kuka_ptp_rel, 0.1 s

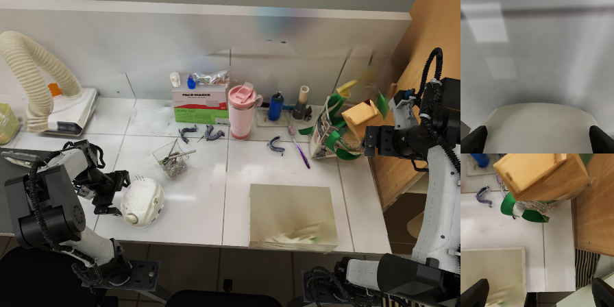R joints -13 78 99 -84 -7 -10, 278 -356 319, 47 0 -88, -2 -100 -1, 94. L joints 23 91 48 -56 15 -64, 212 355 40, -2 -29 -96, 100 -3 -1, 94. Camera -123 -6 884, 53 3 -85, 6 -100 0

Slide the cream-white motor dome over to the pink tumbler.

L: PTP_REL {A1 -2.96, A2 -0.98, A3 -0.87, A4 0.88, A5 0.34, A6 -3.36}
